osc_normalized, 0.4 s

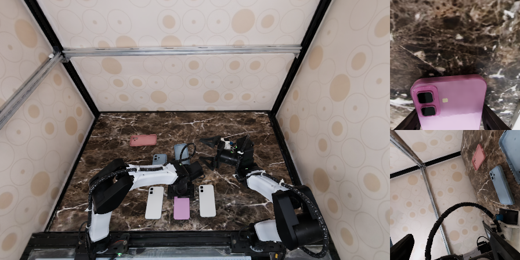R 317 -96 212, 43 89 -14, -33 1 -94, 94. L 188 0 16, 0 0 -100, 0 -100 0, 71. Camera -133 -62 885, 64 0 -77, -1 -100 0

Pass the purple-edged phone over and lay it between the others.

[0.000, 0.000, 0.000, 0.000, 0.000, 0.000, -1.00, 0.032, -0.071, 0.059, -0.070, -0.047, -0.010, -0.83]
